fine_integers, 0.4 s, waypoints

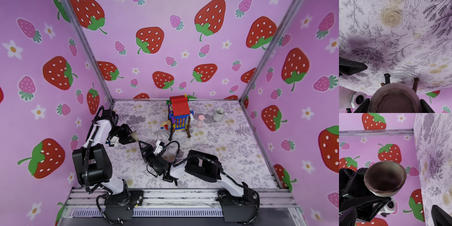R 252 228 119, 75 66 3, 0 5 -100, 89. L 303 287 140, 19 -48 -86, 92 39 -2, 58. Camera -124 55 882, 64 0 -77, 0 -100 -1
25247,22774,11905,-14241,6691,-6461,8900,30340,28680,13964,14636,22300,-4327,5754

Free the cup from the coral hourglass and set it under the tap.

26094,22566,13053,-13645,6949,-6720,8974,30311,28674,13948,14719,22217,-4364,5208
